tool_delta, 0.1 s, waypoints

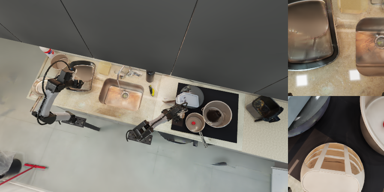R 297 1376 273, 58 80 18, 32 -2 -95, 93. L -521 1159 480, 12 88 46, 97 -1 -23, 93. Camera 1477, 0 95 30, 100 0 0

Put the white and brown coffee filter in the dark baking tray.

R508494512503502498487
